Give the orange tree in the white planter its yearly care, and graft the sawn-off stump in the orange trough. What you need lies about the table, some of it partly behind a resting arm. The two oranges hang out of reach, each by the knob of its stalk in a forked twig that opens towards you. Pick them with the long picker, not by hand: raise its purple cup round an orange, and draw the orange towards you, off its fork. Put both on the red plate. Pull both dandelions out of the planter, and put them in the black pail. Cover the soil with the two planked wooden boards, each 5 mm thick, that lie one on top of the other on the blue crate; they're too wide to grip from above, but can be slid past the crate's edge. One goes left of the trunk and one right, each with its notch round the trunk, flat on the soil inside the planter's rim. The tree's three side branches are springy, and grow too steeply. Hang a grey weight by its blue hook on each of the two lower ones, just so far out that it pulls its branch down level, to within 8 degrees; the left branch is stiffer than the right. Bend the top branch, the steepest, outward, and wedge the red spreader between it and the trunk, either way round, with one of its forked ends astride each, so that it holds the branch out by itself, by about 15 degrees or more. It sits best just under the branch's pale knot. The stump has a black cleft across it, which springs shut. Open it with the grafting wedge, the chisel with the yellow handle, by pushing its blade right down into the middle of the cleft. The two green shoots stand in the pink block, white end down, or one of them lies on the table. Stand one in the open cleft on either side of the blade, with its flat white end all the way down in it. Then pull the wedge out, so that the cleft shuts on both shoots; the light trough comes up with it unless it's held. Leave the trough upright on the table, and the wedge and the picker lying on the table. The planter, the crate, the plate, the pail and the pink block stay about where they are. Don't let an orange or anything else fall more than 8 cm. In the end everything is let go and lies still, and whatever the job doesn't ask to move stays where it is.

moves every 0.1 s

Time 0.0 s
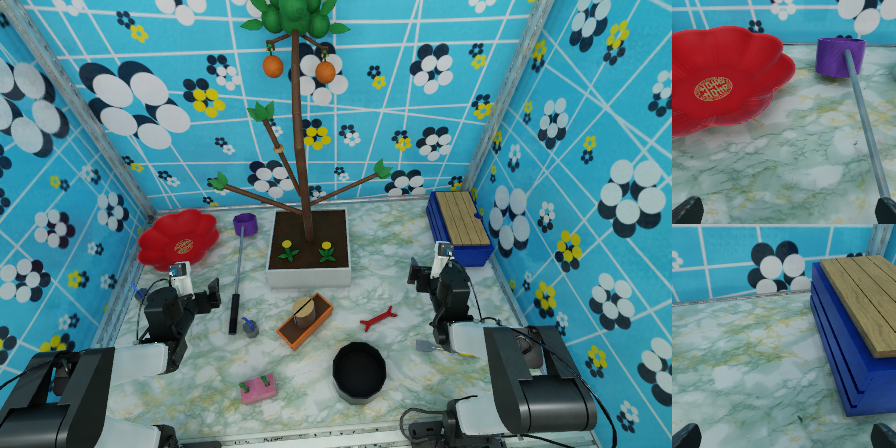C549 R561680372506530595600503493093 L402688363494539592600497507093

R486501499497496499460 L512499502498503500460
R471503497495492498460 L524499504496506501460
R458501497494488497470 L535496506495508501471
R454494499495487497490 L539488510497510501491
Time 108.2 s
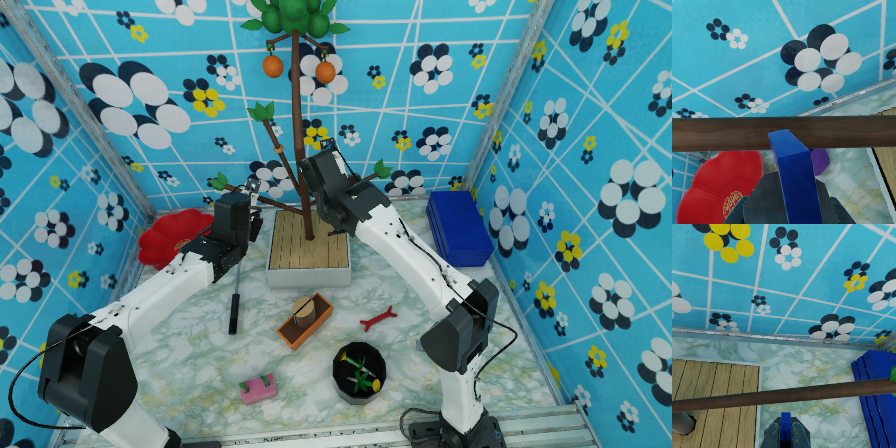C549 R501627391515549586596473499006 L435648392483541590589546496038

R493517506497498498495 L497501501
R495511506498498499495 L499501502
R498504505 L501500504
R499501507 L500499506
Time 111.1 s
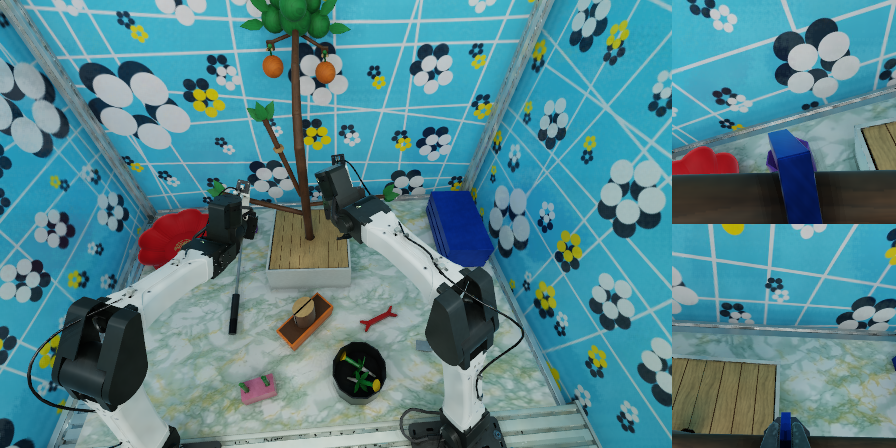C549 R503645400505553584599488503006 L432658400491542590596529496038

R507509499501501516495 L506529500503502477490
R505504498501501512495 L505531500502501479490
R503499497501501509495 L504532499500501483490
R503494496502501507494 L503531499499500486490
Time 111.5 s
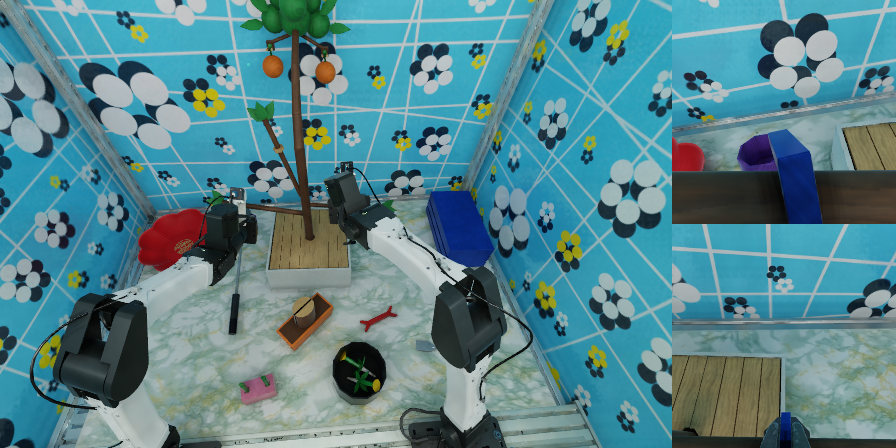C549 R504650400501555584600496502006 L433664400499542591599511496038

R503490496502501505494 L502524498499500490490
R503490496502501505494 L502521498499500492490
R503490496502500504494 L501521497499500494490
R503490496502500504494 L500522497499500495490
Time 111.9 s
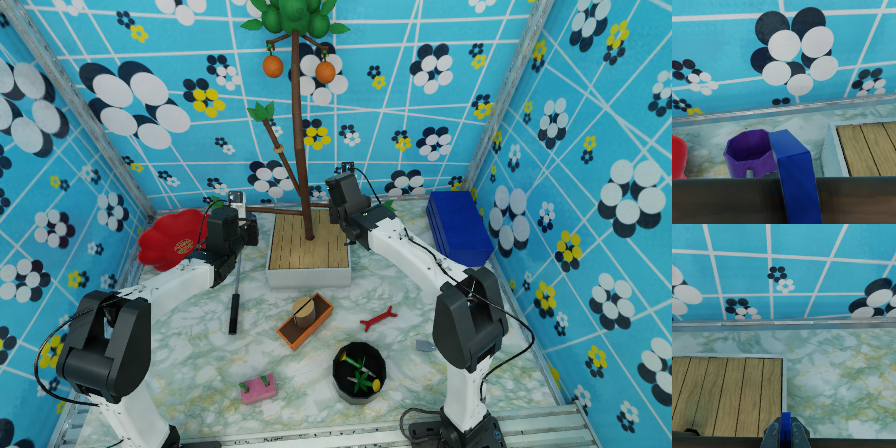C549 R504650400500554584600497502006 L433667401502541591600504496038

R503490496502501503495 L499525496498500495490
R503490496502501503495 L499523496497500496490
R502492496 L499522496497500497490
R502495497 L498522496497500497490
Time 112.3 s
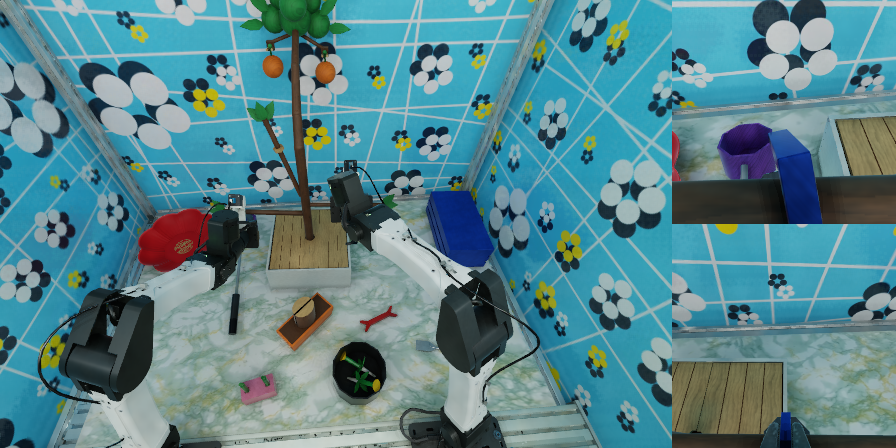C549 R505648399499552585600500501006 L434670400503542591600501496038

R500500498 L498521496497499498490
R500503499 L497520496498499498490
R500504499 L498516496
R500503499 L498514496
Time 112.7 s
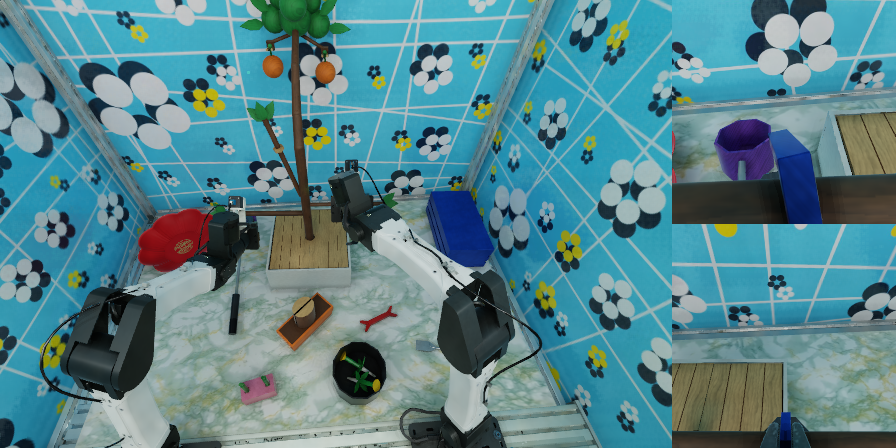C549 R505647399499552585600500501006 L434671400504543590600500496038

R499502500 L498514496
L498514496
L498514496
L498510496
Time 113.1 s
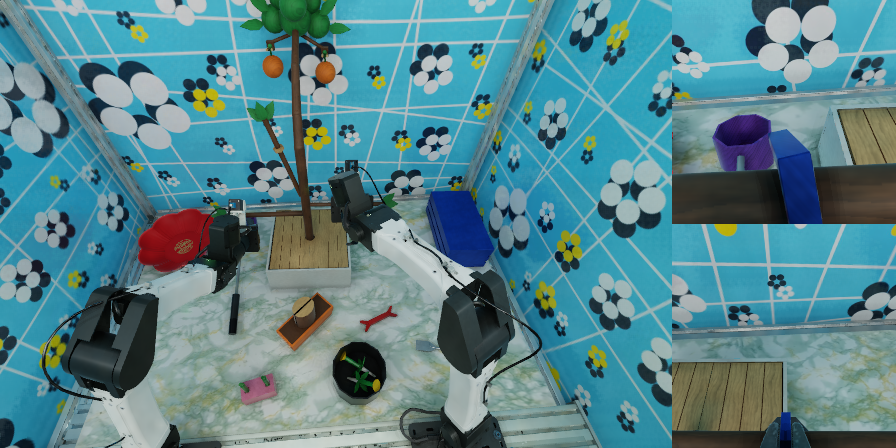C549 R505648399499552585600500501006 L433674400504543590600499496038

L499505498
hold
hold
hold
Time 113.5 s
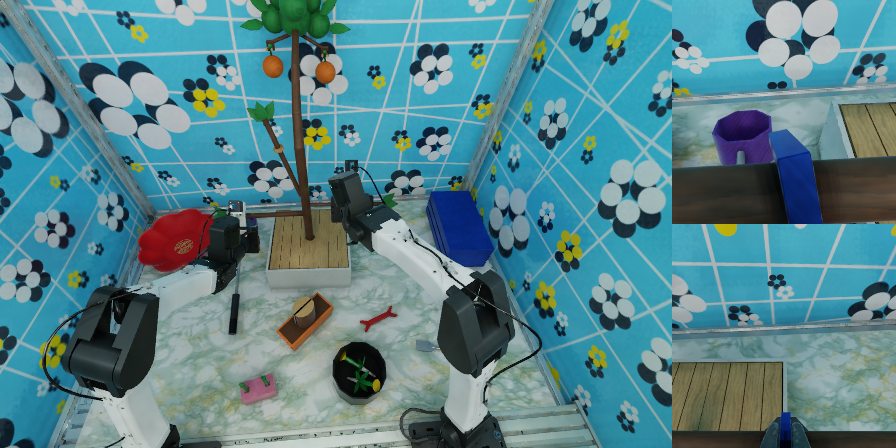C549 R505648399499552585600500501006 L433675399504544590600499496038

R500501500499500500518 L499500499499500500515
R500501500499500500518 L499500499499500500515
R499501500499500500514 L499500499499500500514
hold
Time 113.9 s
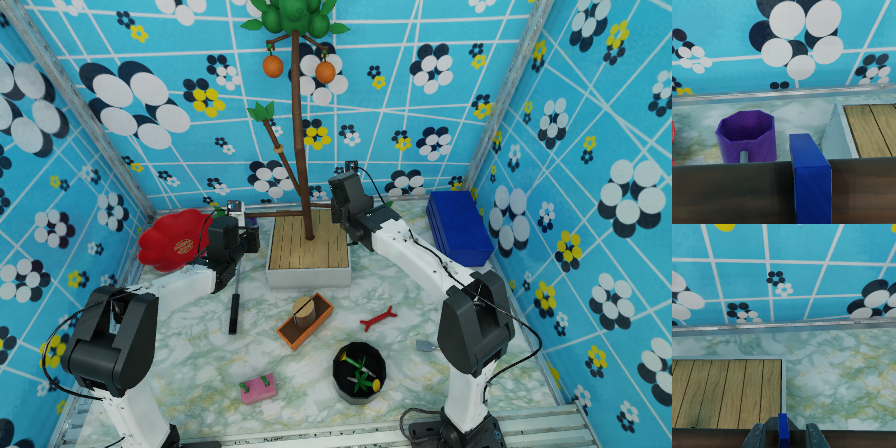C549 R505648399499553584600499501022 L432675400503544590600499497052

R499499501 L502500499
R499498502 L503500499
R499496494 L503498493
R499494486499500499500 L503495487
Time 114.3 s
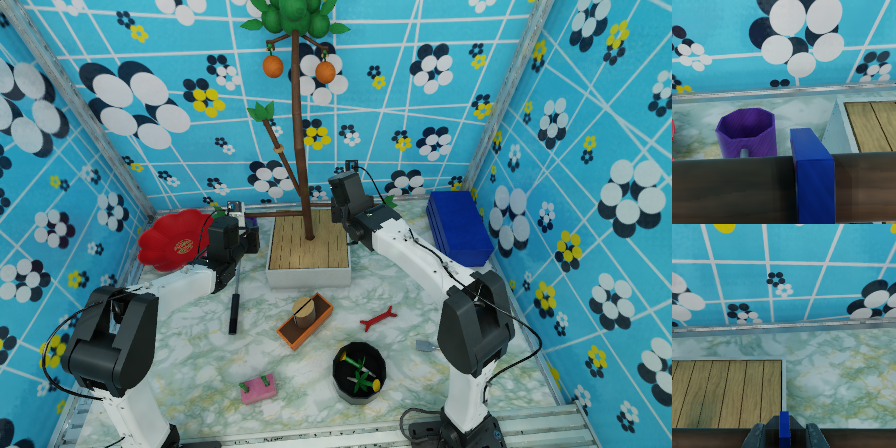C549 R505648399500554584600500501022 L432676399503545589600499497052

R498488476500500500500 L503489477
R500479469501500501500 L502481469
R503471467504498509500 L501473467
R508470470506498515500 L502473467504499500500
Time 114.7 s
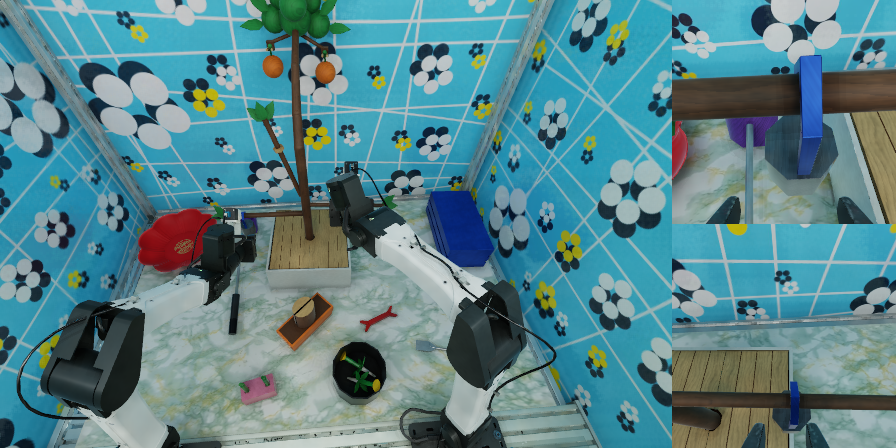C549 R504643391496553585600503503022 L432674390504546589600499497052

R512477479507496520507 L498490465502497500500
R508480488509494524507 L495506462500496499500
R505485497508495520505 L495509470500496499500
R505487498508495520500 L495509473501495499500
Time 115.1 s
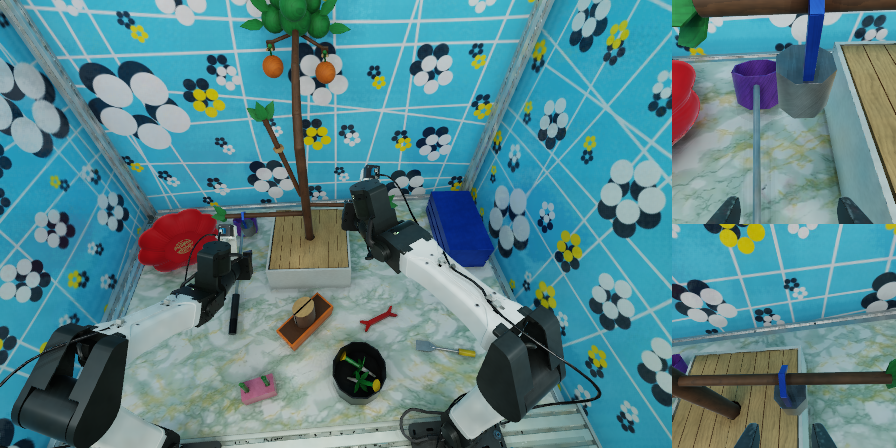C549 R509639386485547587598521506028 L430678378502550586600499499052

R505486496509494520500 L496505474503495499500
R509488494509495520500 L495506471503496499500
R511484494510495522500 L494508469503496499500
R510481494511495523500 L494508470503495499500
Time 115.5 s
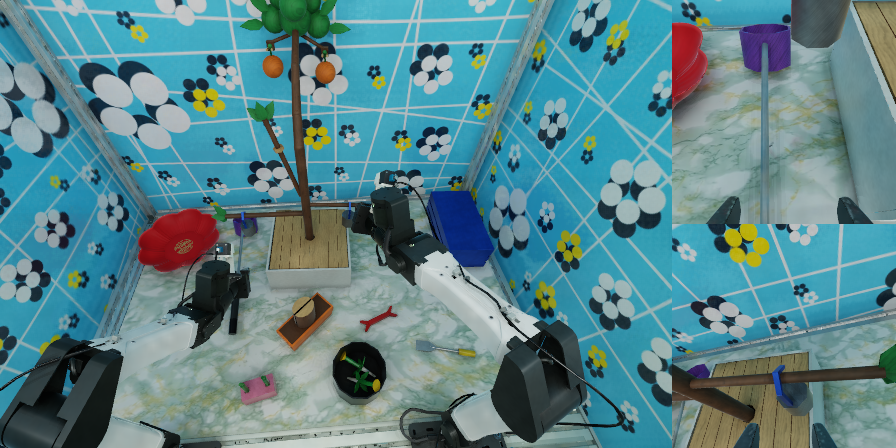C549 R513639384476540589593537509029 L428685368500553585600499501052

R509483493510494522500 L495509471503495499500
R509483493510494521500 L495510471502496499500
R509482493510494521500 L494511470502496499500
R510483492510494520500 L494513469501496499500
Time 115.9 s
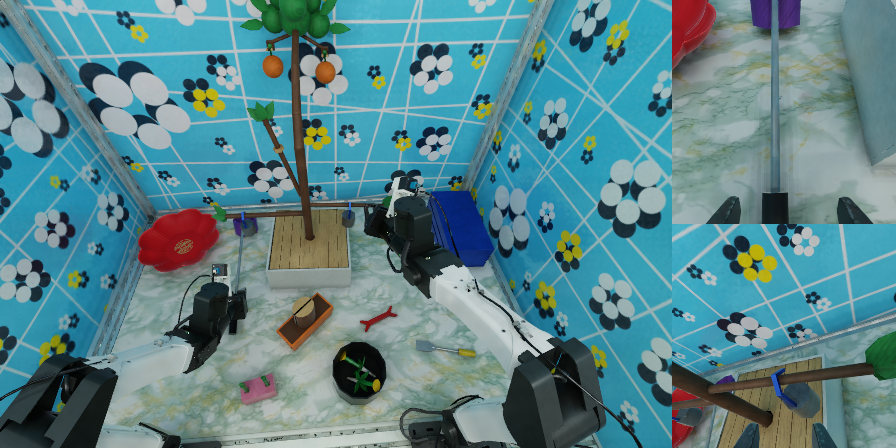C549 R518638383467530590584553513029 L426693356498556583600499504052

R513483490511494523500 L496514470501497500500
R516482488512494525500 L496515471500497500500
R518481487512494526500 L497510478
R518478487513493527500 L497504485502498500500
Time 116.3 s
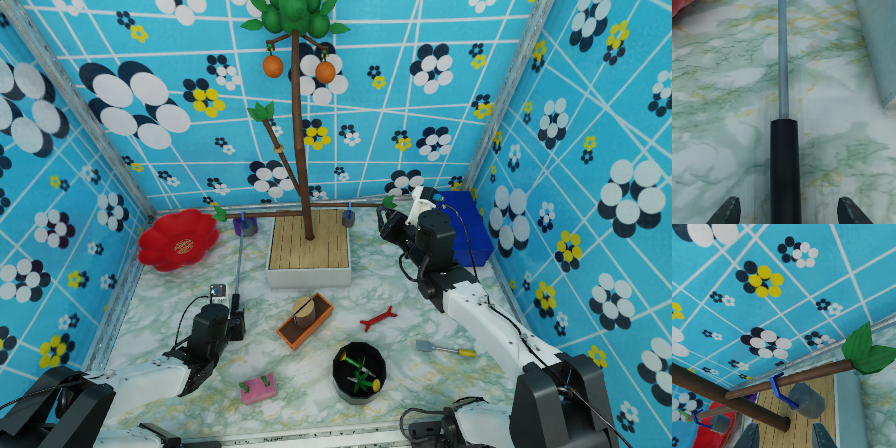C549 R525638380461517591570569517029 L425700346497560580600499504052

R518476486515492528500 L498497494503498500500
R518477484515492528500 L498493499504498500500
R518477482515492527500 L499493501504498501500
R518474480516492527500 L499494501503498501500
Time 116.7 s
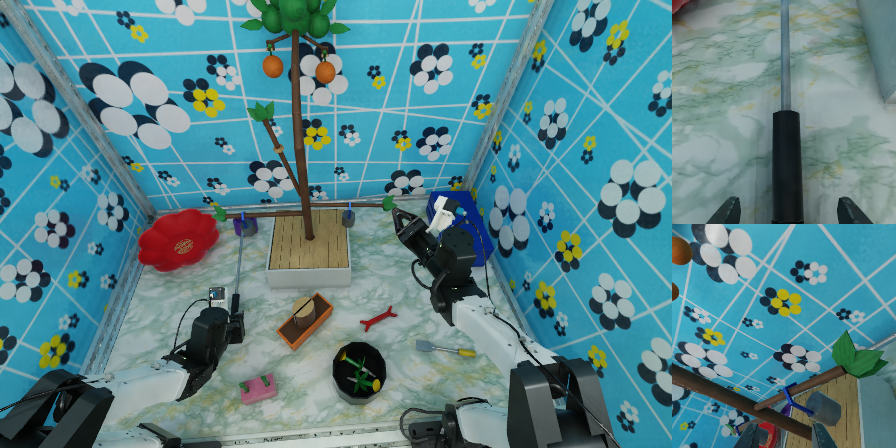C549 R533637378457499590549584524029 L425700345497560580600499505052

R518477481515493524500 L499495501503498501500
R516483483513494521500 L498495500503498501500
R512491487510495516500 L498495500
R509498490507496512500 L499497500
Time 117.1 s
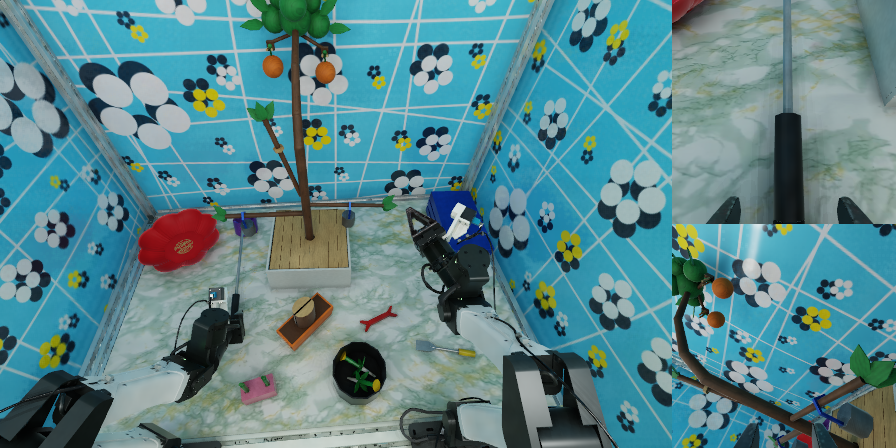C549 R539634375457482588530590533029 L425699345495558581600500506052

R508502492505497508500 L500498501
R507503492504498506500
R506505493503499504500
R504506494502499503500
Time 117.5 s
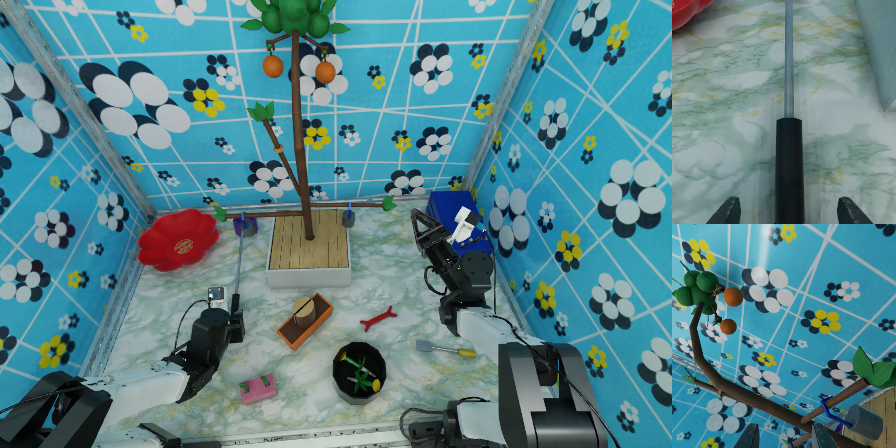C549 R541634374457477587523591535029 L425699345495557582600500507052

R504508495
R505511496500500501500
R505512496
R503510496
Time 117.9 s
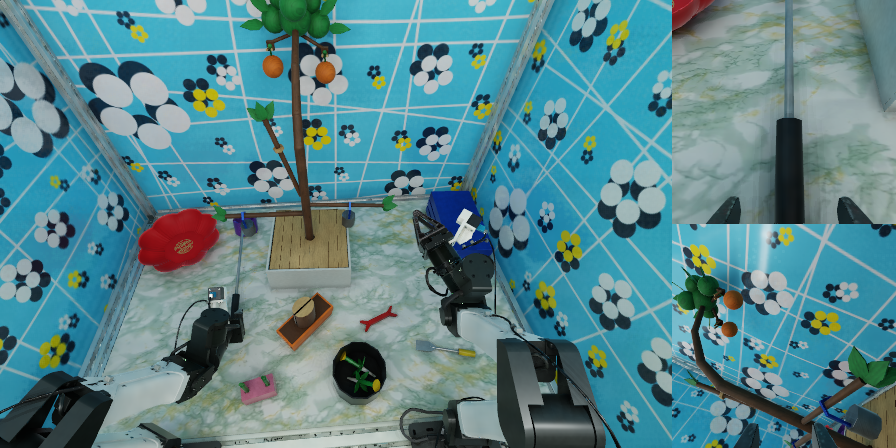C549 R542635374458476588521592535029 L425699345495557582600500507052

R502508496
R501507496
R501507496
R501507496
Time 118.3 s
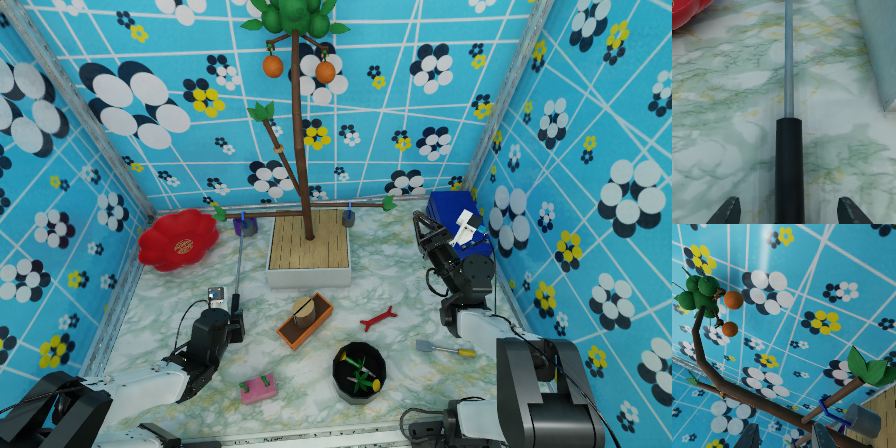C549 R542636374458476588520592535029 L425699345495557582600500506052

R501506497
R500503498
hold
hold
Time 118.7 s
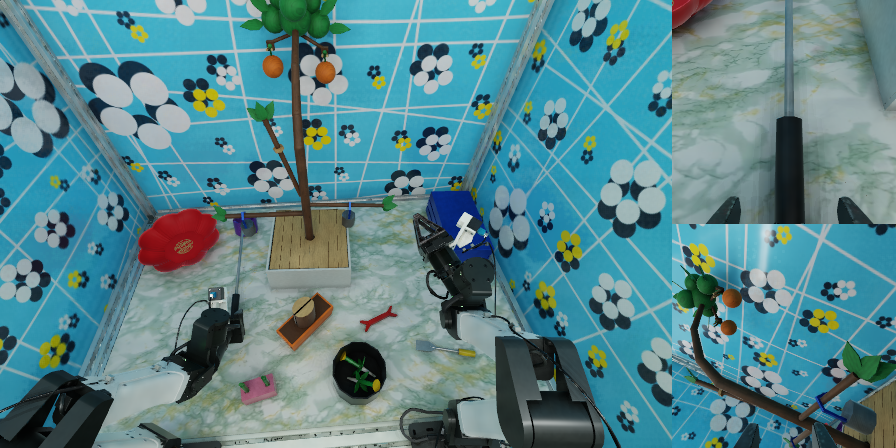C549 R542637373458476587520591535029 L425699345495557582600500506052

hold
hold
hold
hold
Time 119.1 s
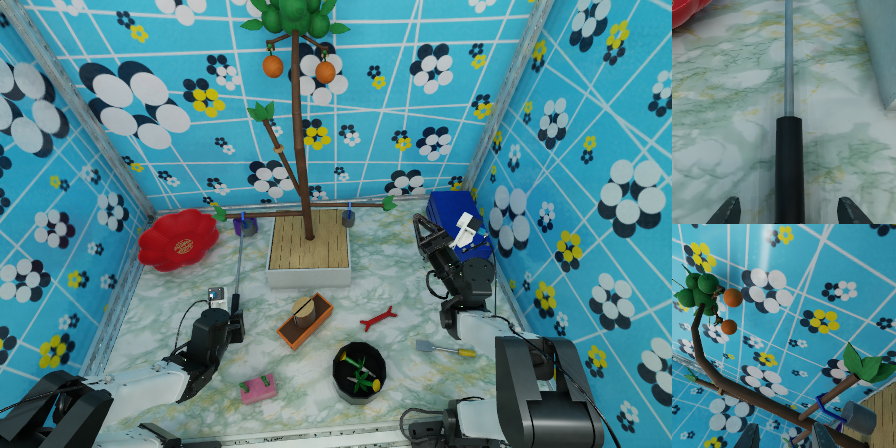C549 R542637373458476587521591535029 L425699345495557582600500506052

L501500509502501499500
L502499518504502498500
L501504524504502498500
L500502526504502499500
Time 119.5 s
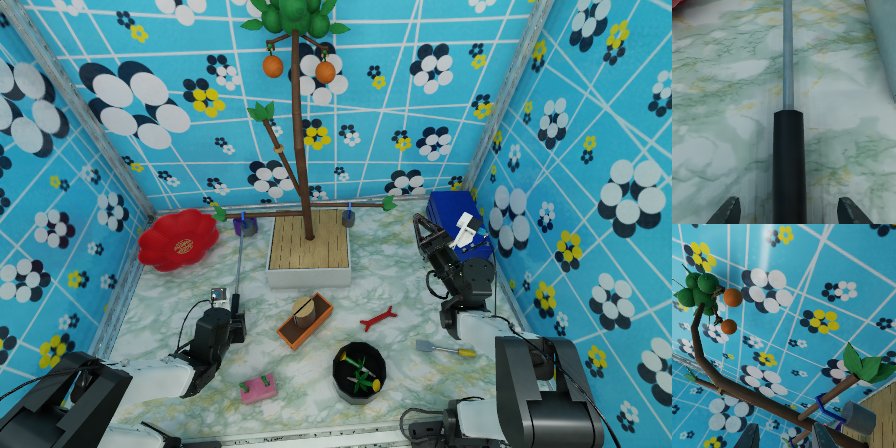C549 R542637373458476587521591536029 L424704347495559580600500506052

L501498527505501499500
L502493524506502499500
L501494520505501499500
L500495517504501500500
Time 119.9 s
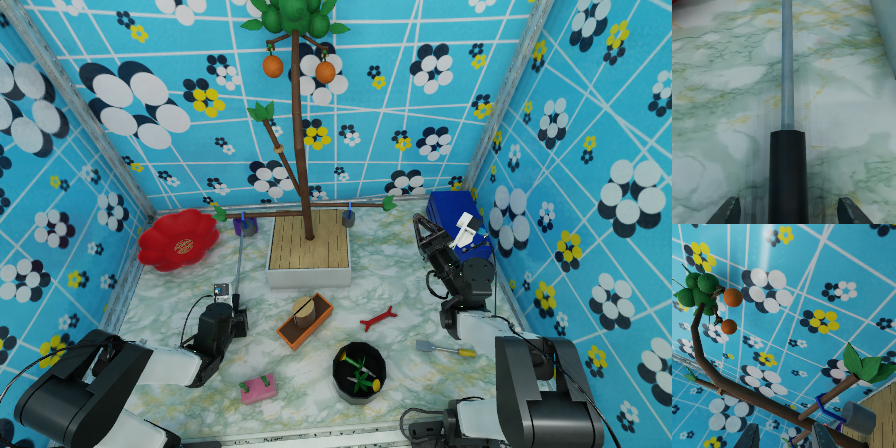C549 R542637373458476587521591536029 L424706351496558581600499506052

L499497516
L499497515502501500500
L499496514
L499496513
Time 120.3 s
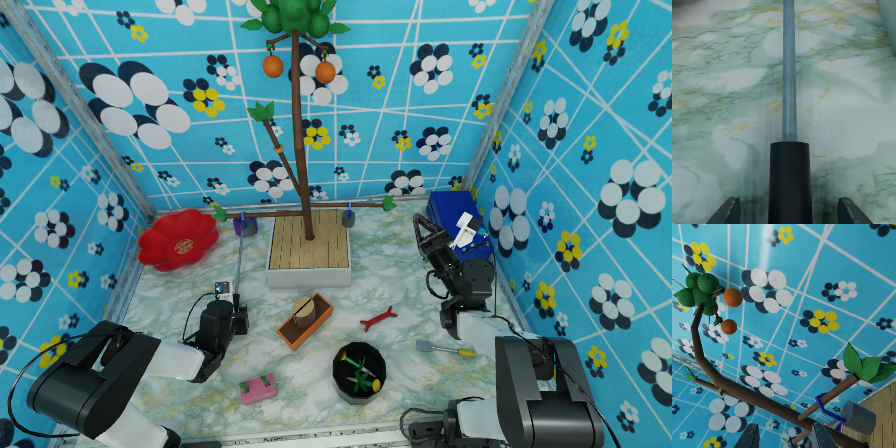C549 R542637373458476587521591536029 L424707354495559581600499506052

L499498512502500500500
L499498510
L500495510
L500492510
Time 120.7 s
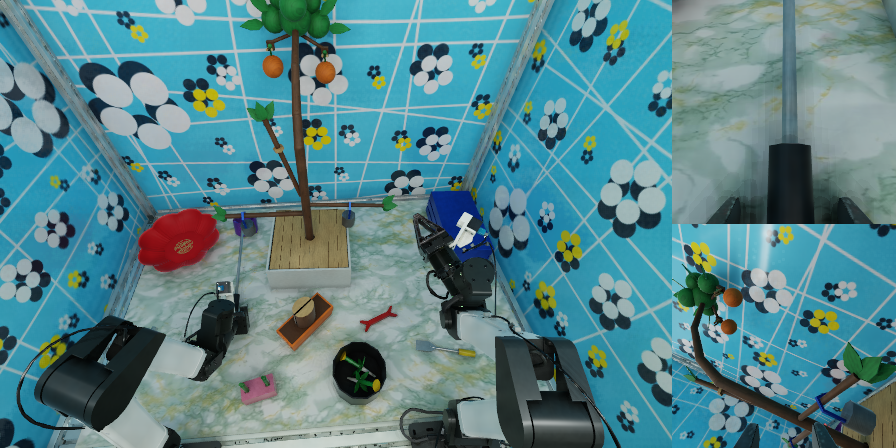C549 R542637373458476587521591536029 L424709354495559580600500506052

L499492509
L499493509
L499493508
L499494507
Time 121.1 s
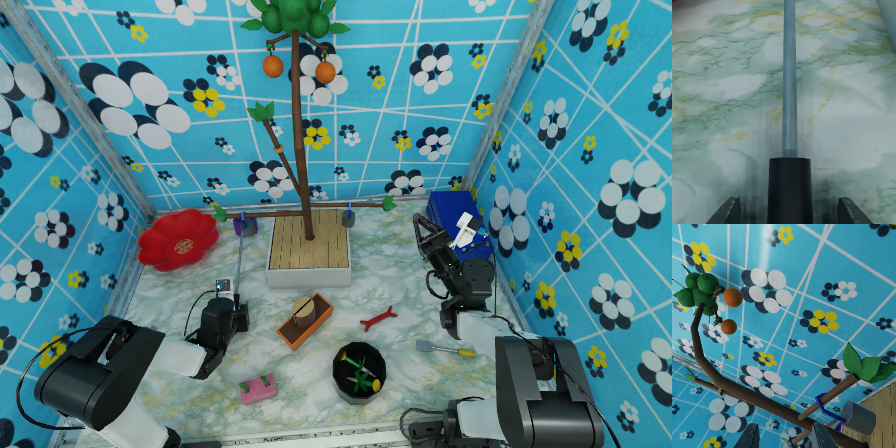C549 R542637373458476587521591535029 L424707356495558581600499507052

L500497504
L500499502
hold
hold
